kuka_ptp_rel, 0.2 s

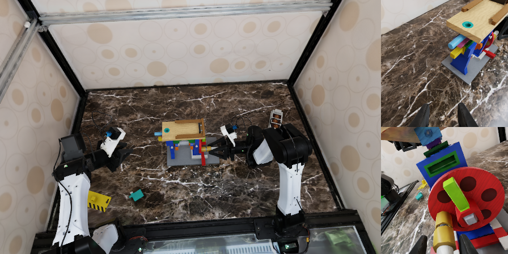R joints 12 125 39 75 -78 15, 316 -73 77, 2 100 -5, 90 -4 -43, 34. L joints 16 62 47 -39 50 47, 278 253 200, 58 -63 -52, -74 -67 0, 33. Camera -113 46 927, 54 -4 -84, -7 -100 0

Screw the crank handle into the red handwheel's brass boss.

R: PTP_REL {A1 -0.04, A2 -0.15, A3 -0.01, A4 -0.35, A5 -0.06, A6 -20.22}
R: GRIP(35.4)
L: GRIP(33.6)
